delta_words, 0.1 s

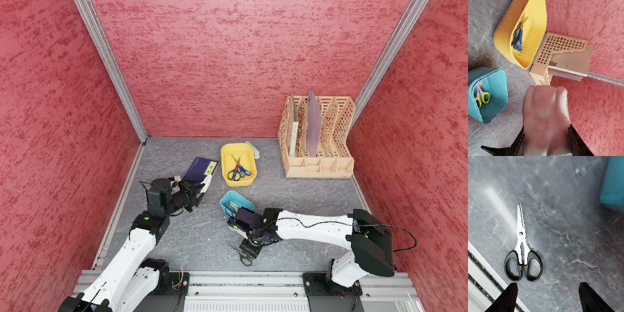R 78 820 252, -14 99 8, 52 0 86, 60. L -101 669 404, 67 32 67, 8 -93 36, 37. Camera 885, 1 77 64, 100 -2 0

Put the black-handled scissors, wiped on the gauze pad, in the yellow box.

R left 2 up 2 near 16 tipaway 2 tipleft 3 close 1 L tipaway 0 close 37
